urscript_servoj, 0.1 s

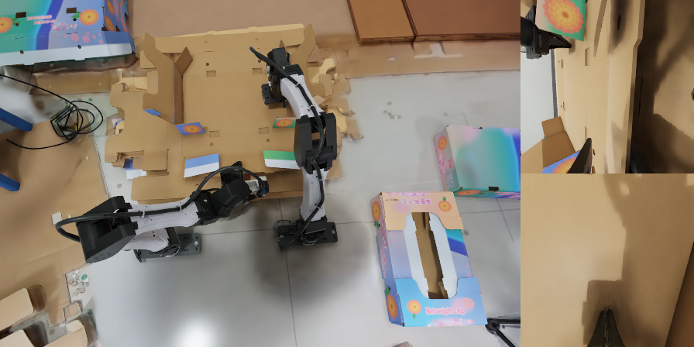R joints 8 120 102 -51 0 0, 487 -156 115, 36 6 -93, 15 -99 -1, 0. L joints -69 72 26 8 -42 52, 217 -17 124, 84 -31 -45, -49 -3 -87, 28. Camera -151 -29 1017, 36 -6 -93, -8 -100 3
servoj([0.1480, 2.0913, 1.7817, -0.8892, 0.0009, 0.0001]) # right
rq_move(255) # right
servoj([-1.2022, 1.2536, 0.4491, 0.1403, -0.7267, 0.9011]) # left
rq_move(178) # left

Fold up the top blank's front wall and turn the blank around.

servoj([0.1520, 2.1129, 1.7901, -0.8958, 0.0118, 0.0029]) # right
servoj([-1.1603, 1.2945, 0.4377, 0.1910, -0.6921, 0.9495]) # left
rq_move(180) # left
